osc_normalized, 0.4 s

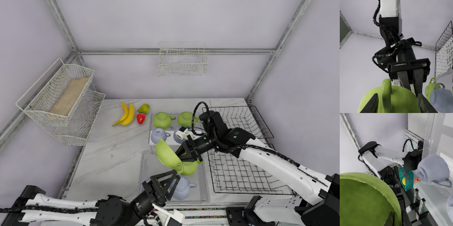R 158 33 283, -32 89 -32, -9 -37 -92, 9. L 85 38 318, 57 -79 22, 0 -27 -96, 45. Camera -55 59 796, 64 -1 -76, -1 -100 1

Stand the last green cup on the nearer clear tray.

[-0.003, -0.004, -0.008, -0.001, 0.000, 0.002, 1.00, 0.040, -0.050, 0.016, -0.001, -0.006, -0.006, 0.03]
